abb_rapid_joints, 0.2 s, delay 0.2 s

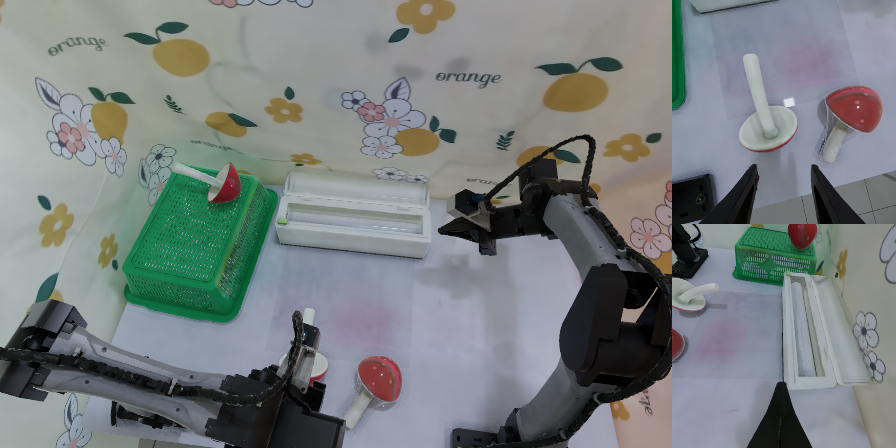R joints 1 108 83 -58 -57 -89, 364 -162 164, 5 84 -54, 99 1 10, 0. L joints -97 78 56 -63 -29 -83, 56 65 130, 48 -14 -87, -21 -98 4, 50. Camera -69 -8 864, 51 7 -86, 14 -99 0
T_ROB_R: MoveAbsJ [0.6,107.9,82.6,-58.5,-57.1,-89.4], vmax, fine, tool0;
T_ROB_R: g_MoveTo 0.0;
T_ROB_L: MoveAbsJ [-96.5,78.3,56.3,-62.5,-29.4,-83.4], vmax, fine, tool0;
T_ROB_L: g_MoveTo 49.7;

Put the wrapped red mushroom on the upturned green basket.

T_ROB_R: MoveAbsJ [-3.4,114.7,86.0,-43.9,-66.2,-78.1], vmax, fine, tool0;
T_ROB_L: MoveAbsJ [-105.3,86.8,57.0,-55.3,-33.6,-82.7], vmax, fine, tool0;
